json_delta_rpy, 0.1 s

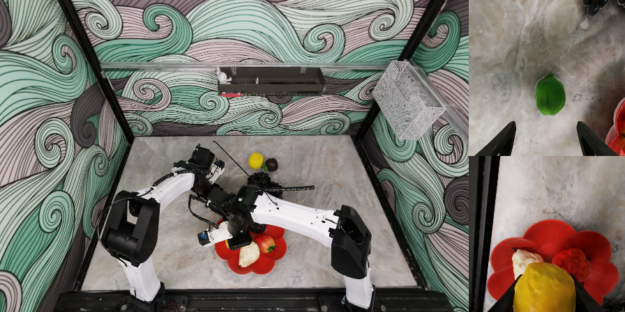R 177 63 112, -3 13 -99, 95 31 2, 50. L 369 151 84, 28 -18 -94, -55 -83 0, 71. Camera -119 59 883, 64 0 -76, 0 -100 0

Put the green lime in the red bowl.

{"right": {"grip": 0.11}, "left": {"position": {"x": 0.4, "y": -0.2, "z": 0.0}, "grip": 0.76}}
